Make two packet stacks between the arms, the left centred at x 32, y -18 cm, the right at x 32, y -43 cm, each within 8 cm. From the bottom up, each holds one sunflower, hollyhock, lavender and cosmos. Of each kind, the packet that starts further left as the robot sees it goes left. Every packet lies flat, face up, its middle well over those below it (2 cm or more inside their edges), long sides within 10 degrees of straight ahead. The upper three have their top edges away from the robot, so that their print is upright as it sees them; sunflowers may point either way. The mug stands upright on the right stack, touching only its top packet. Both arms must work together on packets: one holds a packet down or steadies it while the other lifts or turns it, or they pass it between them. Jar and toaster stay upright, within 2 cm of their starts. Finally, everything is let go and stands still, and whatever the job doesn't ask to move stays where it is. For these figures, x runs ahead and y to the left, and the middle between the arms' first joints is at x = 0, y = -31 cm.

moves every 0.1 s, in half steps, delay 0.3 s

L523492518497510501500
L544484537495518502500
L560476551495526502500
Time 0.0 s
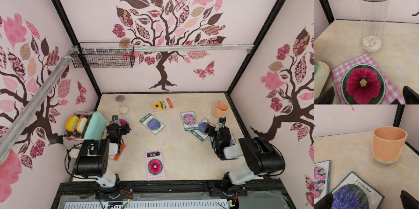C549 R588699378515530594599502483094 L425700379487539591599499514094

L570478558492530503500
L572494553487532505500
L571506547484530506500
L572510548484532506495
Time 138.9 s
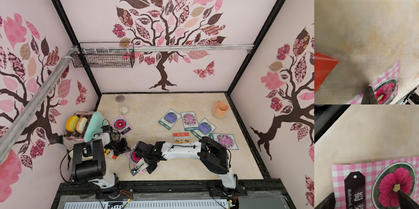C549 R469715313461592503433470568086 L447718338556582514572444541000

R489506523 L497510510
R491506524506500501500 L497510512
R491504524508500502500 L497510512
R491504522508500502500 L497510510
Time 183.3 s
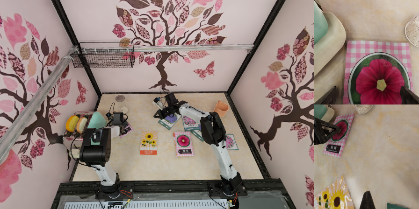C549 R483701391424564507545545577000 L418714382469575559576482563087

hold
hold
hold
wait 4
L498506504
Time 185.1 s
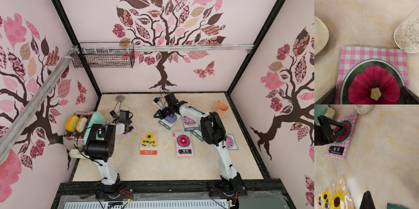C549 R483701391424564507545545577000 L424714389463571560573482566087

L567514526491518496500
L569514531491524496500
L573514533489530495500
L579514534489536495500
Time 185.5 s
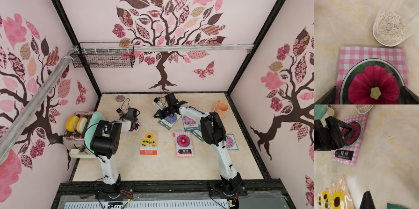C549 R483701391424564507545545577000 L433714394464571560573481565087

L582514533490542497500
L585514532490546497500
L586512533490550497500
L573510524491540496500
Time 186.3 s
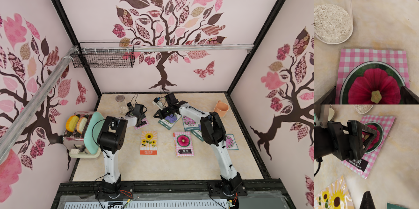C549 R483701391424564507545545577000 L448714405479572566587483546087

L506448456494512495500
L504446444495512496500
L505450449499510497500
L505466458499508497500
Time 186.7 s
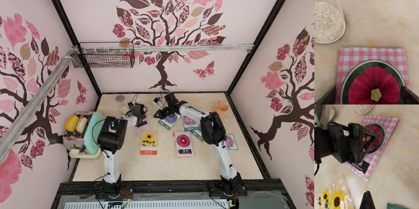C549 R483701391424564507545545577000 L450714404483574565589483542087

L507482463498508499500
L509488471498508499500
L511488477501508498500
L513484482502508496500
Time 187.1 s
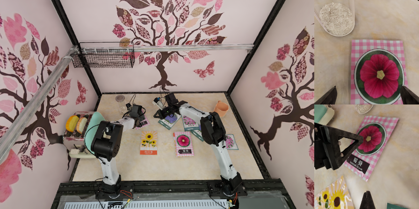C549 R483701391424564507545545577000 L449709396484574565589483541087

L514482485504508497500
L514478489506508496500
L515478492506508496500
L514474498506508496500
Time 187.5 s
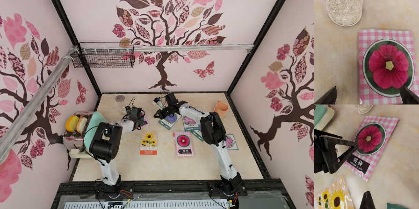C549 R483701391424564507545545577000 L447711392484576563589485542087

L516472503506508496500
L515472505506508496500
L518472504506508496500
L518472504506508496500
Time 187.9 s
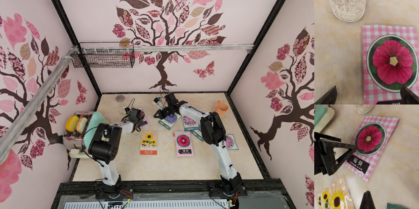C549 R483701391424564507545545577000 L447712390484576562589485542087

L518472504506508496500
L516474503506506496500
L516474503506508496500
L514476502506506496500
L513484502504506497500
L513488502503506499500
L513486502503506499500
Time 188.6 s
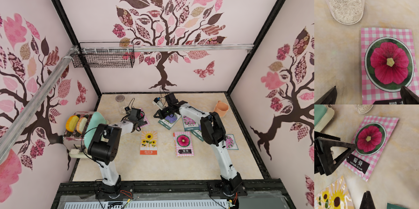C549 R483701391424564507545545577000 L447710390485575564590483541087

L513486502503506499500
L513486502503506499500
L511486501503506499500
L511486501503506499500
L511488501
L508490502
L509492500
L508492502
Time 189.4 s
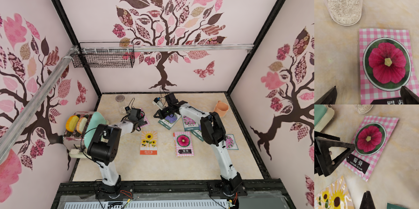C549 R483701391424564507545545577000 L448710390485575565590483540087

L508492502
L508492502
L508492502
L508492502
L506492501
L504492500
L502494501
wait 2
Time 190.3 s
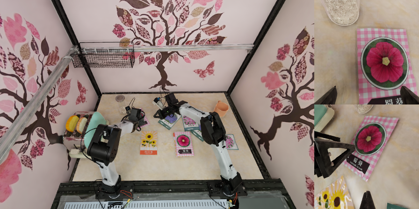C549 R483701391424564507545545577000 L449709390486575565590483539087

hold
R476504517 L503492499488500492494
R450506534 L504484497477500487494
R456510528 L503484499479500488500
R462544515494498495500 L502484496473500487493
R461570503488496492500 L497498483463498484494
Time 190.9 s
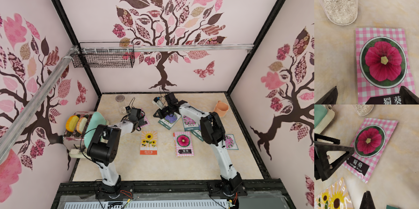C549 R481699394423563509544544578000 L450708390488576564591482538084

R463566502490496493500 L498502481467498486500
R478572490489498490500 L501514479460496485492
R494566480489500490500 L506536469452498484494
R496550485494500495500 L505546471447498481495
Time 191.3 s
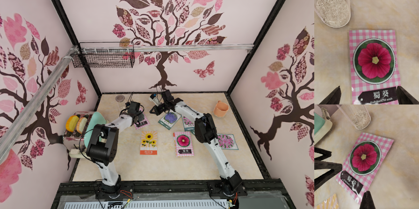C549 R474702402421561510543542580000 L451702392495581558590479537076

R497550488495500496500 L503550470445498480500
R497546488495500496500 L500558469456496485500
R496540489495500496500 L500562469467496491500
R496536489495500496500 L499558471476496495500
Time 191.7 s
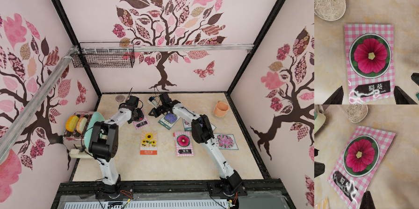C549 R473709401422563508543544579000 L453702392502589545589478540069

R497536488495500496500 L494552480484496497500
R497534488495500496500 L493550481485494499500
R497532488495500496500 L492552485487494500500
R497530488495500496500 L492548489489494499500
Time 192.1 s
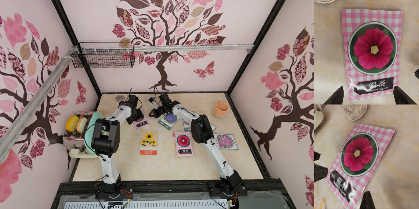C549 R473710401423563508543544579000 L453706391507593535588478541069

R497530488495500496500 L492548489489494499500
R497530488495500496500 L492546489489494499500
R498530486494500495500 L493542492489494499500
R498530486494500495500 L493538492489494499500
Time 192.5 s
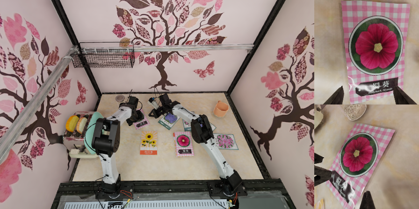C549 R473711401422563508543544579000 L453709390507594534588478542069

R498532486494500495500 L491536491489494499500
R498532486494500495500 L492534489489494499500
R498532486494500495500 L492534489489494499500
R498530486494500495500 L490534489489494499500
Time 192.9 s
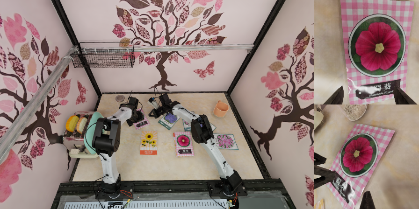C549 R473711401422562508543544579000 L453710390507594534588478542069

R498530486494500495500 L490534489488494501500
R498528486494500495500 L491534487488494501500
R497526488495500496500 L490532489488494501500
R497524488495500496500 L490532489488494501500
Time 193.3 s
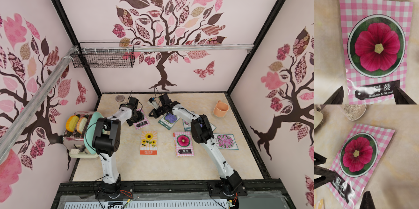C549 R473711401422563508543544579000 L453711390507594534588478541069

R499524488495500496500 L490532489488494501500
R499524488495500496500 L490532489488494501500
R499524488495500496500 L490532489488494501500
R499524488495500496500 L492528489489494499500
R499524488495500496500 L494516490493496501500
R498520490 L496506494
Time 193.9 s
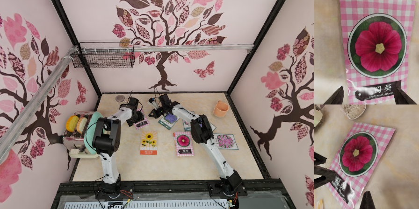C549 R473711401422563507543544579000 L453712390507594533588478542069

R498514495 L498502495
R501506498 L498502495
L498502495
L498502495
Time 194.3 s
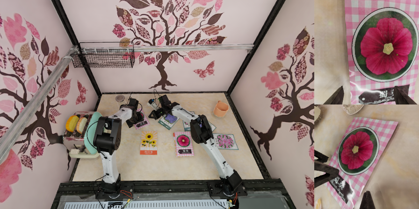C549 R472714400423564506543545578000 L453714389507595531587480544069

R500496504 L498502495
R500494504 L498502495
R500494504 L498502495
R500494504
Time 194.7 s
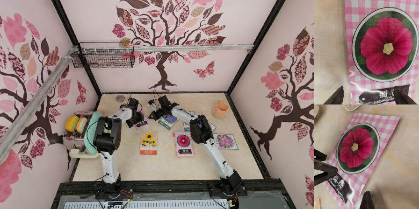C549 R472715399424564505543545578000 L453714389506595531587480544069

R500494504
R500492504
R500494504
R502498505 L499506502
R503504508504502500500 L498510504500498500500
R503512508 L502514505
R504520506 L504518506
R502520505 L515514514
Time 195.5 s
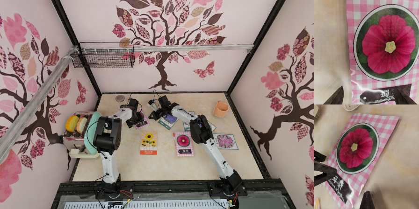C549 R473715399424564506544545578000 L452715388506595530587480545069

R505526503 L528512520
R506528501 L542510529
R507528499495502496500 L552508534
R510528498496502494500 L554506530
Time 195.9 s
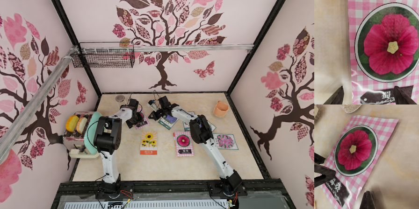C549 R472716400423563507543544579000 L452716388506595529587481546069

R510526498496502494500 L550504524
R510526498496502494500 L537504516
R509526495495502493500 L536500513501502494500
R509524495494502495500 L538494514503504493500
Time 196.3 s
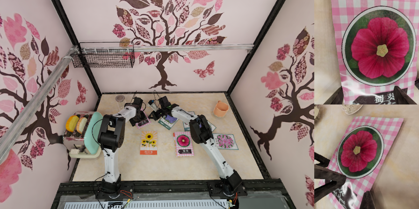C549 R472716400422562508543543579000 L457716393503595530587483547069

R509522495494502495500 L538488514504504491500
R509520495494502495500 L538480514504506491495
R509518495494502495500 L539470516504506491495
R509516495494502495500 L543454521509506486493
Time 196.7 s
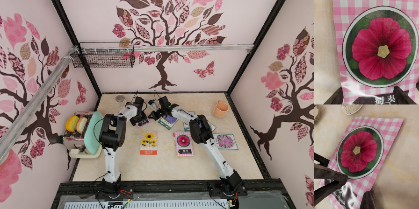C549 R472716401422562508543543579000 L457716393500596528586485549069

R509516495494502495500 L548440525512506479495
R507514495495500496500 L554436530522506464490
R506512492495500496500 L561428534531508450492
R504512491494500495500 L566426538540508439488
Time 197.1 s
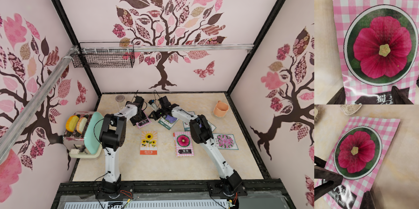C549 R472716401422562509543543579000 L457715392500597526586487550062

R502510487494498495500 L572424544545508433491
R502506487494498495500 L571426547551510431488
R501502485494498495500 L571426552554512428491
R496498480493496497500 L566428552557512428488
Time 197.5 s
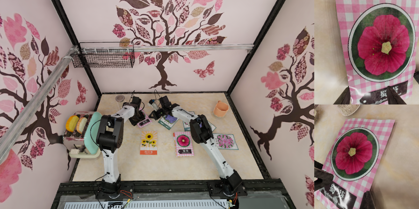C549 R473716402422562510544543579000 L457714391511595529582475552048

R493494479495496497500 L563426553559514428491
R493482477493494497500 L560422551561514429488
R490470475492494498500 L556422549562516430491
R494458475492492498500 L550428544555518446488
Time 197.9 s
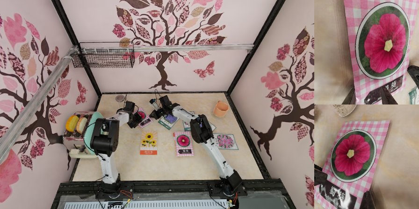C549 R474716403424563511546542578000 L458715390531586541570451552033

R496448476493490501500 L540434537545518462488
R513436491496492503500 L527444531533514478489
R531430504496494503500 L518458522524510487492
R546428506498494504500 L511462514520508485494
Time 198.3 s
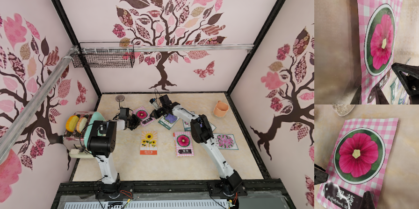C549 R474714403425565510547542577000 L461714392551567554554426541017

R552424507502496505500 L506460510520506481495
R555430506 L505458509521506479500
R538428500505496504500 L507458512519506483500
R525420494507494508500 L509450513522506482500
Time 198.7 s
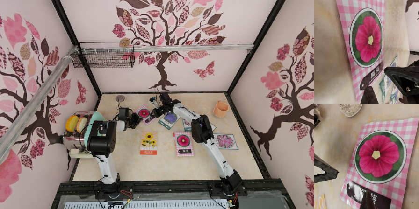C549 R476711402425566506546545577000 L463710394557559557549420534000

R521424488507494508500 L510448511522506482504
R523430484507494508500 L507452508522506482500
R520430492509496509500 L506450510521506484500
R521430499511496510500 L508446511523506484500
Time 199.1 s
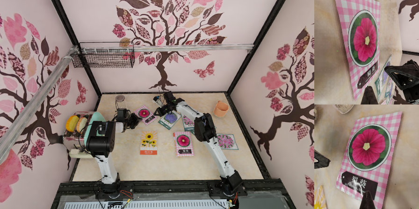C549 R483710402426567505547546575000 L462709394561553559543415531000

R521430503513496511500 L508446511523506484500
R521430503513496511500 L507448508523506484500
R516430503513496511500 L507452508521506488500
R511430505513496511500 L509454509520506492500
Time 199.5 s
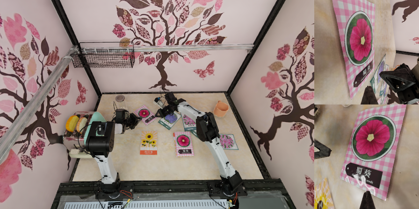C549 R485709399427568503547547575000 L462707394564547561537412529000

R505432507513496511500 L509458509517508493500
R504434506511496510500 L507462508516508494500
R504436506511498510500 L507466508515506496500
R504436506511498510500 L507466508515506496500
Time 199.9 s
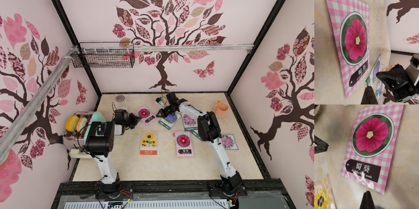C549 R487709398426568503546547575000 L462705394565542563533409527000

R505436507511498510500 L507468508514506498500
R505434507511498510500 L508468506514506498500
R504434506511498510500 L508470506514506498500
R505434507509498509500 L508470506514506498500
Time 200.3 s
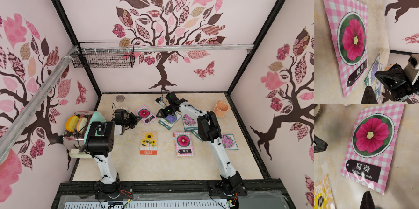C549 R487709398426567503546547576000 L462704394566541563532409526000

R505434507509498509500 L508468506514506498500
R505434507509498509500 L508470506514506498500
R504434506509498509500 L508470506514506498500
R504434506509498509500 L508470506514506498500
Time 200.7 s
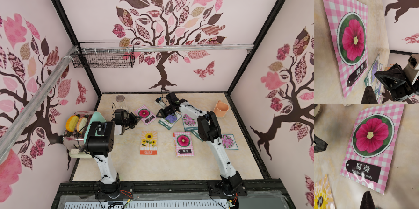C549 R487709398426567504546546576000 L462704394566541563532409526000

R505434507509498509500 L508470506514506498500
R505434507509498509500 L508470506514506498500
R505434507509498509500 L506472505512506499500
R504434506509498509500 L505478504509504500500
R504434506509498509500 L503482504507504499500
R504440506510498507500 L503484504506502501500
R505450504508498506500 L503484504506502501500
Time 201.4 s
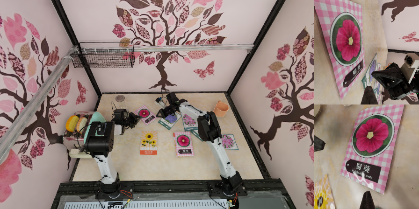C549 R487708398426567504546546576000 L462703394567538563531408523000

R505458504506498505500 L500486504
R505460504506498505500 L500486504
R505460504506498505500 L500486504
R505460504506498505500 L500486504
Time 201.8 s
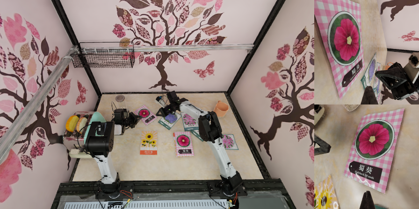C549 R487706399425566505545546576000 L463702394568538563531408522000

R505460504506498505500 L501486503
R505460504506498505500 L500486504
R503464504505498504500 L500486504
R502472501 L500486504
R500486500 L500486504
R498496499 L500486504
R498496499 L500488504
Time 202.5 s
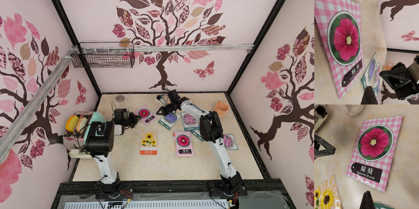C549 R488702399424565506544545578000 L463702394568538563531407522000

R497496501 L500490504
R497496501 L501492503
R497496501 L501494503
R497496501 L501494503
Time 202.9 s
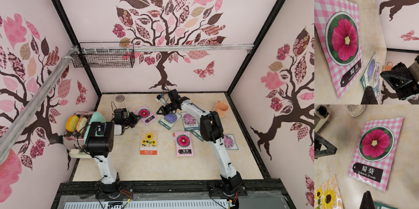C549 R488701399424564506544545578000 L463702394568537563531407521000

R497496501 L501494503
R497496501 L501496503
L501496503
L501496503
R501506498 L501496503
R501506498 L501496503
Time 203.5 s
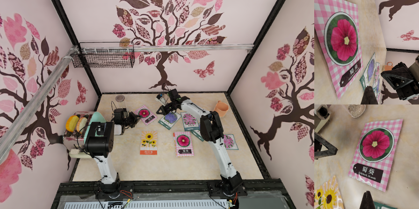C549 R488700399424564506544545578000 L463701394568537563531407521000

R501506498 L501496503
R489490513514498498500 L500488504492498512514
R480476528529494499500 L499482506482496523511
R469482547541494498500 L498478508475492533517
R464504560548494497500 L499492502467490537510
R460550561547494494500 L498530495456488541517
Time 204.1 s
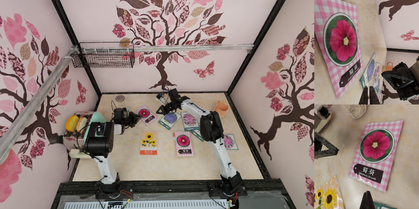C549 R487699400423564507543543579000 L462700395567538563533408521008

R458592555545494490500 L493558492449486542512
R464620547543494489500 L488578488447484546517
R468620543547494489500 L486590487447484546511
R478606532537498493500 L483604481444484547516
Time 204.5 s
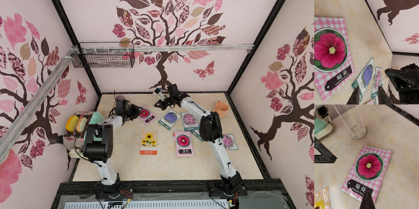C549 R483691408421558519538523589000 L464689400559551563546415526029

R485596522525500494500 L481606475444484547511
R490586515513502495500 L479600474446484547511
R493582510506502496500 L477592474448484548505
R494578504 L476590471448484548500
